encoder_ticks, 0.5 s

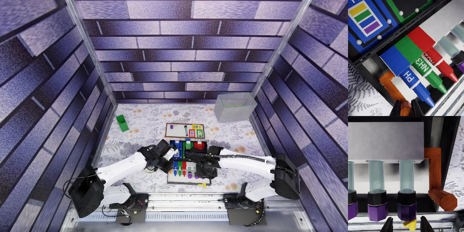R joints 62 83 56 -63 -1 65, 107 -97 83, -2 0 -100, -5 -100 0, 31. L joints -45 70 41 -39 16 -12, 154 87 83, 8 -44 -89, -62 -72 30, 14. Camera -143 68 886, 65 0 -76, 0 -100 0
2756,2995,2689,1327,2032,2785,31,1530,2845,2511,1607,2228,1915,14

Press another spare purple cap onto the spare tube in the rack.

2760,2985,2757,1243,2030,2788,30,1530,2845,2511,1607,2228,1915,0
